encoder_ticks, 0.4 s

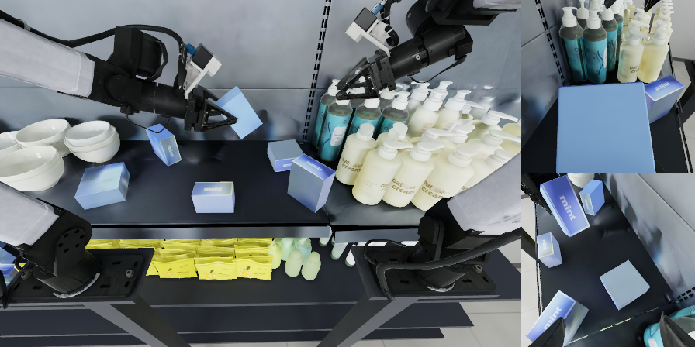R joints -2 81 71 -60 -53 -60, 294 -186 239, 24 79 -56, 94 -34 -7, 72. L joints -22 76 39 4 51 24, 270 61 191, 21 -92 -33, -97 -23 2, 44. Camera -165 3 404, 75 -2 -66, -2 -100 1
2022,2969,2851,1371,1449,1368,72,1797,2914,2497,2097,2627,2327,44

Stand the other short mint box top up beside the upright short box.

2127,3037,2888,1416,1401,1305,72,1799,2910,2504,2106,2637,2327,34
